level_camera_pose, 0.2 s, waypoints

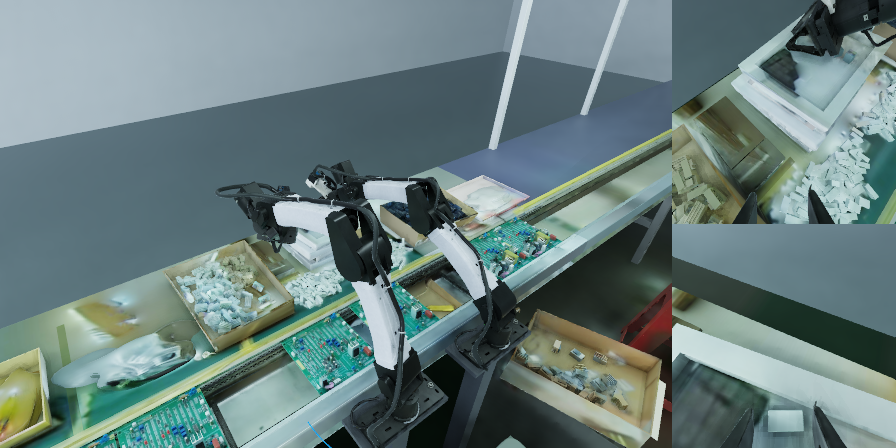R -72 726 1158, -68 59 42, 51 -3 86, 38. L -142 638 889, 12 67 73, 99 0 -16, 32. Camera 824, 0 56 83, 100 0 0
R482682539432559542551497586038 L465659472512567573599500484032

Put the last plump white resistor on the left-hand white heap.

R483684539433561542551497586036
